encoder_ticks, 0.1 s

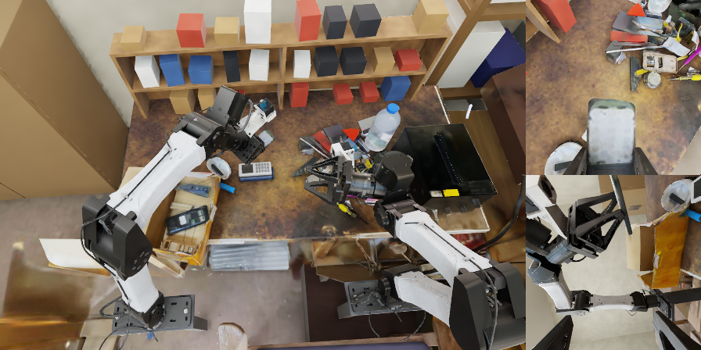R joints 10 65 27 30 -66 88, 251 -112 250, 25 97 -5, -10 -3 -99, 74. L joints -35 106 100 -49 10 16, 375 10 224, 36 -47 -81, -81 -59 -2, 43. Camera -86 19 914, 47 -3 -88, -7 -100 -1
2157,2783,2352,2387,1301,3046,74,1651,3253,3180,1492,2166,2225,43

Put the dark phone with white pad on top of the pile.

2157,2783,2352,2387,1302,3046,74,1676,3363,3307,1344,2201,2423,32
